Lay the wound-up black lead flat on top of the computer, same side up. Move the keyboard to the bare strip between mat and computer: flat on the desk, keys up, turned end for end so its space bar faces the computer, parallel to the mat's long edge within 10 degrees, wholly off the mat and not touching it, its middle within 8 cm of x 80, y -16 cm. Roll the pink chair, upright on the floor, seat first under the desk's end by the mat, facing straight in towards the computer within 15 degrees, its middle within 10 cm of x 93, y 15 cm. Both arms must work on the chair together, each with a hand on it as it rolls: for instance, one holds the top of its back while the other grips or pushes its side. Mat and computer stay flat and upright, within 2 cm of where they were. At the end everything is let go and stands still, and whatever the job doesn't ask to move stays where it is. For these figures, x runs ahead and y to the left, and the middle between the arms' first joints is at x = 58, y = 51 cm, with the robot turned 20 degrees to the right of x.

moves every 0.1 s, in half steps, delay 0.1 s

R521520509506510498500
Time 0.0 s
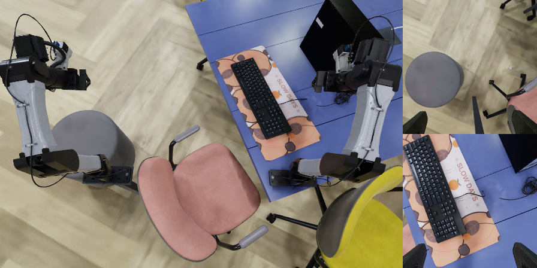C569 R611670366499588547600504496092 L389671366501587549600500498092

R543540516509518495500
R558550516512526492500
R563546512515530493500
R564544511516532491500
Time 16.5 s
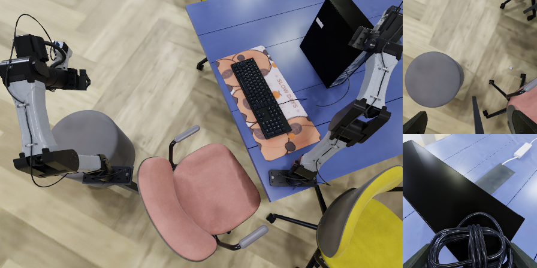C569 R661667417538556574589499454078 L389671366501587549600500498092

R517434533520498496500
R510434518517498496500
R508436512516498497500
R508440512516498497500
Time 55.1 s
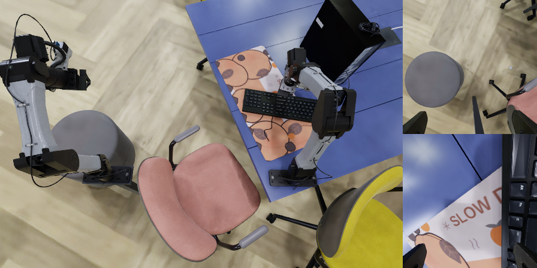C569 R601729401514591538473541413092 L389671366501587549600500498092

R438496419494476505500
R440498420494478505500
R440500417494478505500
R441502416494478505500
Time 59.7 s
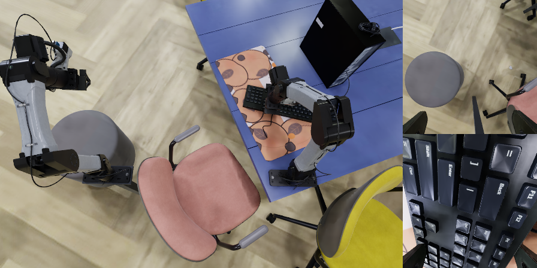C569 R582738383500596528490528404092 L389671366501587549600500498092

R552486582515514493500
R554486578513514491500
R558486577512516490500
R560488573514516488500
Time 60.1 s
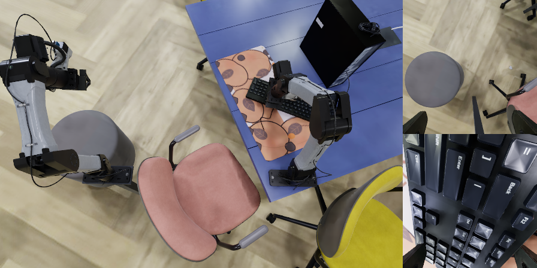C569 R586738392500595532484532407092 L389671366501587549600500498092

R563488570514516488500
R566488568511516488500
R570488566511516488500
R572488565511516488500
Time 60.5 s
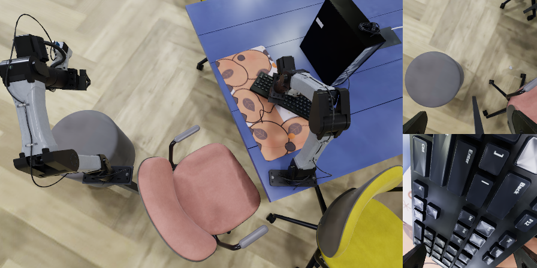C569 R590737398502594535479535409092 L389671366501587549600500498092

R573490561511516488500
R575492560510516487500
R576492558510516487500
R578494560510516487500
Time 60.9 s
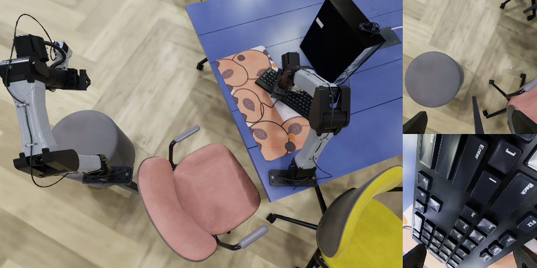C569 R595737403504593537475537410092 L389671366501587549600500498092

R578494560510516487500
R579494561510516484500
R577492563510516484500
R577492563510516484500
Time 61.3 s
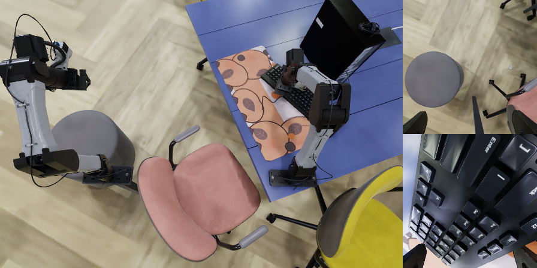C569 R601737409507592539470539413092 L389671366501587549600500498092

R579492564511516485500
R580494563511516485500
R579494559510514484500
R572494547508512485500
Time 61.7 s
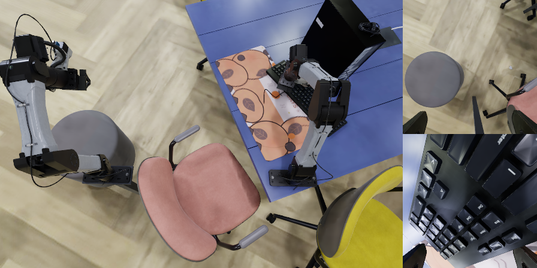C569 R606736416509591541467542415092 L389671366501587549600500498092

R569494541507512486500
R568496539505512485500
R569496541505512485500
R568496537505512485500
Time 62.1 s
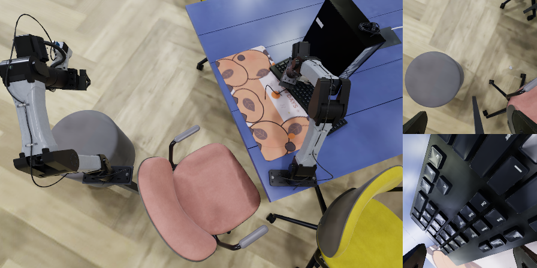C569 R608736419510590543465544417092 L389671366501587549600500498092

R567496532505512485500
R567498529504512486500
R570500530504512486500
R569500528504512486500
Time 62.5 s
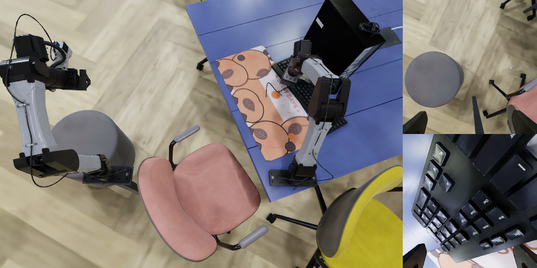C569 R611735422512589544464545418092 L389671366501587549600500498092

R564500522504510486500
R559502520503510485500
R558502519501510486500
R558502519501510486500
R558502519501510486500
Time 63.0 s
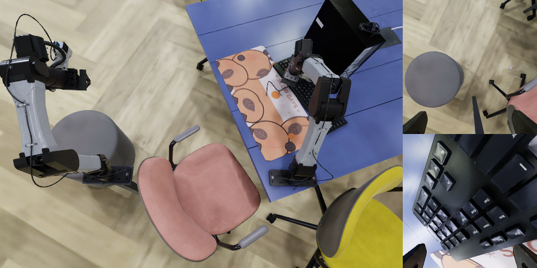C569 R612735423512589544463546419092 L389671366501587549600500498092

R550502510501508486500
R537502503501504489500
R528504499499504490500
R521504497498502491500
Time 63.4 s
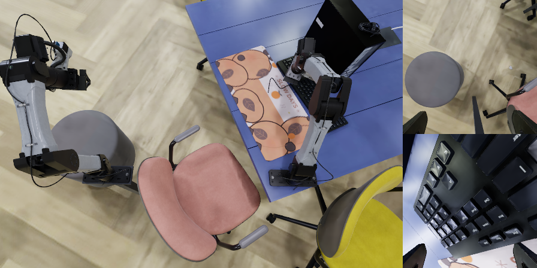C569 R616735425516588546462548421092 L389671366501587549600500498092

R521506497496502493500
R520506496496502493500
R519506497498502494500
R513504497
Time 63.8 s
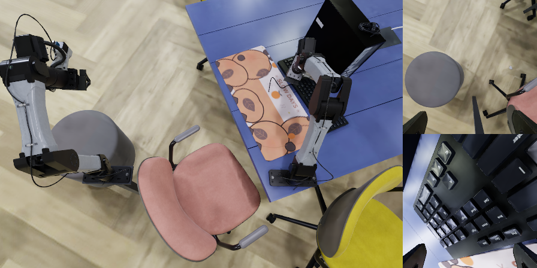C569 R617735425518587545463549421092 L389671366501587549600500498092

R507504496
R507504496
R507504496
R495500491
R483494486
R470468481
R461442476
R453430479
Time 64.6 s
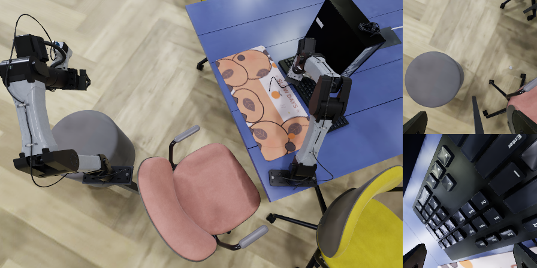C569 R619735423521588542464547420092 L389671366501587549600500498092

R428410480511494507500
R407400474516488513500
R388400459513482515500
R395436458507484518500
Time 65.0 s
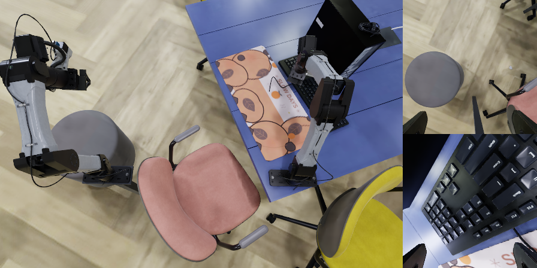C569 R618726419527587542466549420092 L389671366501587549600500498092

R394456453502482517500
R391466443499480517500
R380456434499476517500
R392456450502480517500
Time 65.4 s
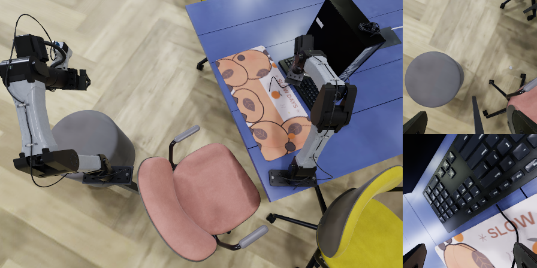C569 R611720413526587542471549418092 L389671366501587549600500498092

R393454449503480516500
R391462440499478514500
R381462428497474515500
R397466444500478516500
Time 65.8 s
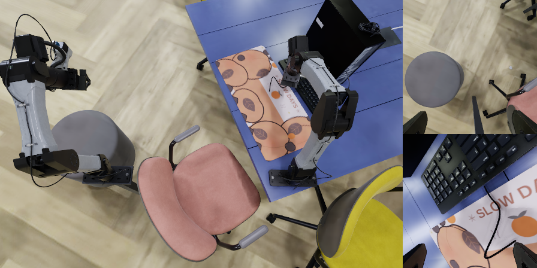C569 R602714407524587544478549415092 L389671366501587549600500498092

R400466441499476514500
R396472434495474512500
R384470423495470512500
R400472438497474515500
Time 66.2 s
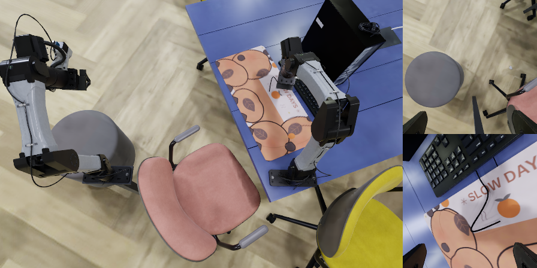C569 R595709402522587544485548414092 L389671366501587549600500498092

R404474434496472514500
R402478426493470511500
R387478415492464509500
R406480430495472510500
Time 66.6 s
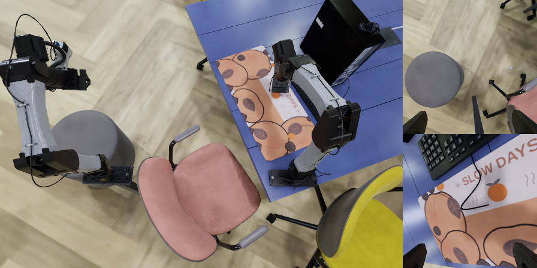C569 R585705394519587546497547412092 L389671366501587549600500498092

R410482429495470510500
R410486419492468507500
R397484407491462505500
R415486422492470509500
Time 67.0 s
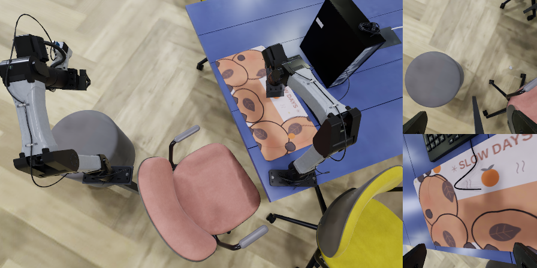C569 R575701388517587547510546412092 L389671366501587549600500498092

R421490423491470508500
R419492414491468505500
R408490405491462505500
R409490399493460504500
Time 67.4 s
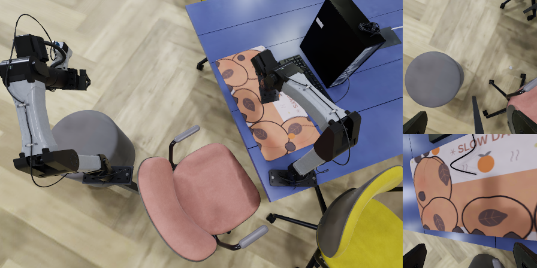C569 R566699380515587547524543413092 L389671366501587549600500498092

R416494396491460502500
R424500402490462501500
R431504404490464501500 L521520497500508500500
R437504404490466501500 L542542493498518501500
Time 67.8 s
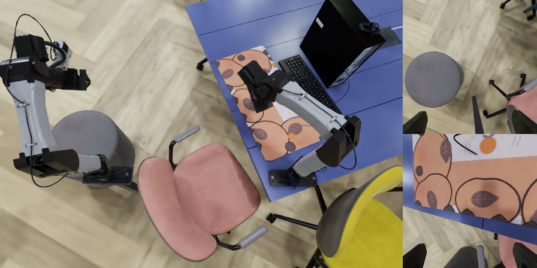C569 R556697371511586549541541419092 L389671366501587549600500498092

R437504401490464501500 L559560486496524501500
R451504418490472503500 L545544485498518501500
R454506416489472502500 L547536484500520503500
R453508406489468499500 L557534483498524504500
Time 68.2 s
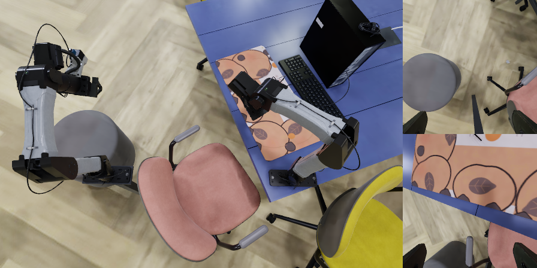C569 R550697364509586551553539425092 L396679365506588547599500488092

R447508398489464499500 L565540481497528505500
R446508394490462498500 L568538478497532505500
R450506393490460498500 L567534474497532508500
R458506399490464498500 L559526476498528507500
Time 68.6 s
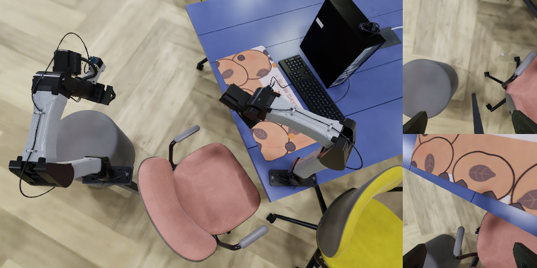C569 R542697354506585553568535436092 L409685362514589543595500469092

R461506396490464495500 L559522473499530508500
R462508391492462494500 L563520469498532510500
R465508401490466495500 L553518473498528507500
R468510401490464495500 L552514469499528508500
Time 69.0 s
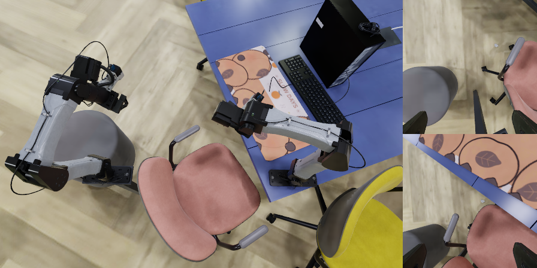C569 R535696344502583555580532450092 L421689357519591538587502451092

R467510397491462492500 L555516463498532510500
R471512401489466493500 L548512467499528508500
R472512400491466492500 L546512461498528510500
R468512395492462491500 L550512454498532513500
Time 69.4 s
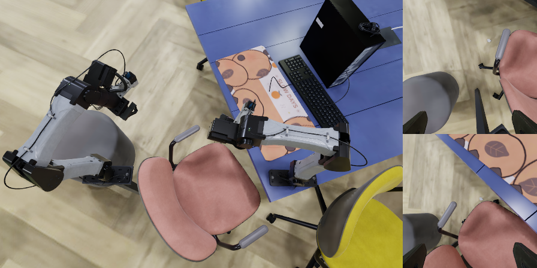C569 R530696335498582557589528463092 L430690353523591534578504437092

R472510403492466494500 L540512461496526511500
R475508400493466492500 L539508459499526511500
R477504396493464492500 L545508454498532513500
R479504405493468495500 L538504462499526511500
